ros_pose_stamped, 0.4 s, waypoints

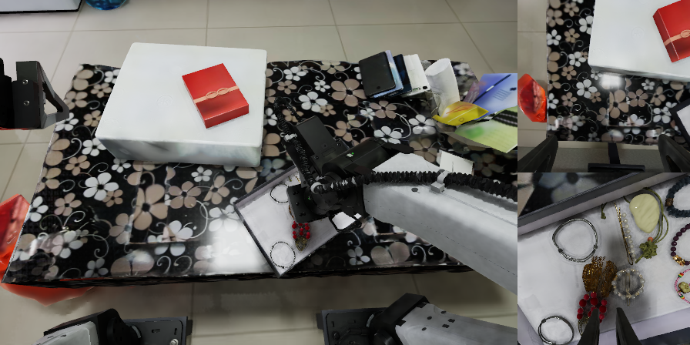R 230 -116 63, 20 2 -98, 22 -98 3, 15. L 273 280 313, 45 1 -89, 4 -100 1, 94. Camera 52 0 566, 46 -3 -89, -4 -100 2
right_pose: {position: {x: 0.2303, y: -0.1162, z: 0.0629}, orientation: {x: 0.989, y: 0.112, z: 0.100, w: 0.003}}
right_gripper: {position: 0.0151}
left_pose: {position: {x: 0.2728, y: 0.2798, z: 0.3131}, orientation: {x: -0.972, y: -0.020, z: -0.234, w: 0.002}}
left_gripper: {position: 0.0940}

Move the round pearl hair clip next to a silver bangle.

right_pose: {position: {x: 0.2487, y: -0.1540, z: 0.0680}, orientation: {x: 0.985, y: 0.145, z: 0.098, w: -0.015}}
right_gripper: {position: 0.0156}
left_pose: {position: {x: 0.2726, y: 0.2798, z: 0.3132}, orientation: {x: -0.972, y: -0.020, z: -0.234, w: 0.002}}
